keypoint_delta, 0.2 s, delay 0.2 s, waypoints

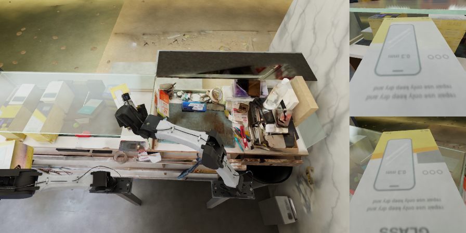R -222 680 476, -42 46 78, 89 4 46, 91. L -822 852 247, -19 26 95, 98 1 20, 80. Camera 940, 0 84 55, 100 1 0

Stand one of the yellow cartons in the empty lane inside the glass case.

R518457472499501500508499502 L493508533474453499553459521
